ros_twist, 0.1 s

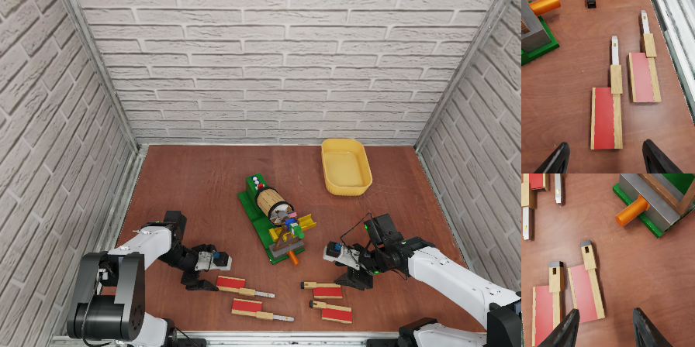R 191 -153 74, 10 56 -82, 97 -24 -5, 52. L 185 190 61, -9 -66 -75, -99 14 0, 65. Camera -131 70 901, 63 0 -77, 0 -100 0

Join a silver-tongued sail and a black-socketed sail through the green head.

right_twist: {linear: {x: -0.012, y: -0.004, z: -0.006}, angular: {x: -0.02, y: -0.08, z: 0.17}}
right_gripper: {position: 0.054}
left_twist: {linear: {x: 0.000, y: 0.000, z: 0.000}, angular: {x: 0.00, y: 0.00, z: 0.00}}
left_gripper: {position: 0.064}
